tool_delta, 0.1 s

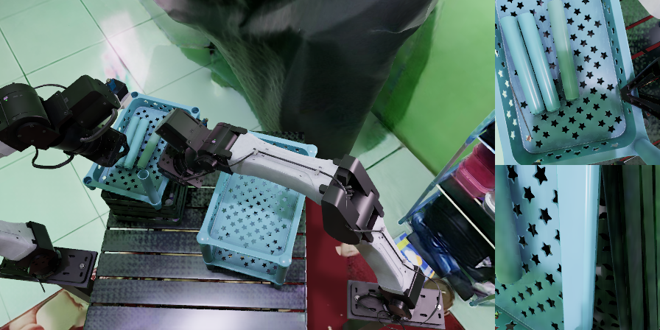R -174 846 437, -55 82 16, 78 58 -24, 12. L -257 715 432, 21 90 39, 88 0 -48, 42. Camera 984, 0 88 48, 100 0 0

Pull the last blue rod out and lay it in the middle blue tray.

R500500500500500500488 L490515467493517501501
